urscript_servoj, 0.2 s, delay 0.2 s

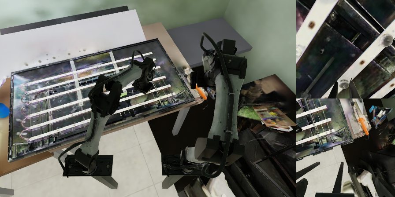R joints -12 78 99 -86 -5 -12, 273 -274 296, 43 0 -90, 2 -100 1, 92. L joints -31 134 111 -58 2 1, 417 -26 22, 11 -11 -99, -54 -84 3, 14. Camera -171 -22 881, 53 -3 -85, -1 -100 2
servoj([-0.2160, 1.3666, 1.7237, -1.4969, -0.0816, -0.2143]) # right
rq_move(0) # right
servoj([-0.5368, 2.3453, 1.9350, -1.0193, 0.0418, 0.0237]) # left
rq_move(215) # left

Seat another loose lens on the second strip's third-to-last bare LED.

servoj([-0.5356, 2.3486, 1.9445, -1.0248, 0.0420, 0.0249]) # left
rq_move(176) # left
